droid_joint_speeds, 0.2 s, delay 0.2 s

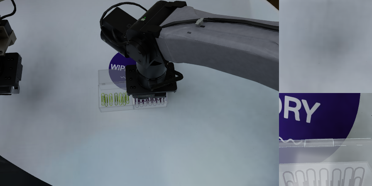R joints 48 121 90 -60 1 46, 262 -17 21, -1 -1 -100, 3 -100 1, 14. L joints -8 89 65 -66 1 -9, 260 277 87, -1 1 -100, 2 -100 -1, 13. Camera 55 18 567, 36 -2 -93, -4 -100 0

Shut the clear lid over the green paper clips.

[0.00, -0.10, 0.57, -0.64, 0.00, 0.01, 0.85, 0.00, 0.00, 0.00, 0.00, 0.00, 0.00, 0.87]
